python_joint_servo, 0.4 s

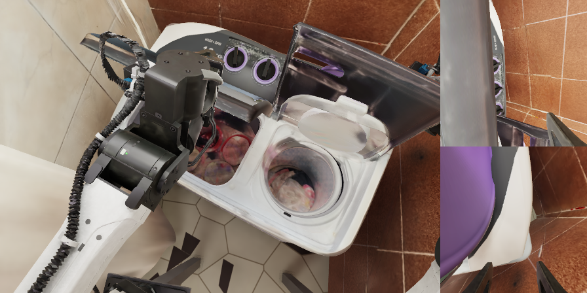R joints -18 134 131 -74 -24 -76, 498 -317 540, 32 33 -89, 86 -50 12, 47. L joints -20 87 81 -25 -16 -90, 446 118 702, 87 -2 -49, 48 -17 86, 63. Camera 186 25 1102, 29 11 -95, 15 -99 -7
right.servo_j([-0.308, 2.334, 2.278, -1.293, -0.421, -1.332])
right.gripper.move(0.047)
left.servo_j([-0.342, 1.517, 1.409, -0.434, -0.278, -1.575])
left.gripper.move(0.063)

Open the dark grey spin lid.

right.servo_j([-0.309, 2.398, 2.325, -1.380, -0.507, -1.393])
right.gripper.move(0.046)
left.servo_j([-0.337, 1.381, 1.292, -0.461, -0.267, -1.565])
left.gripper.move(0.061)
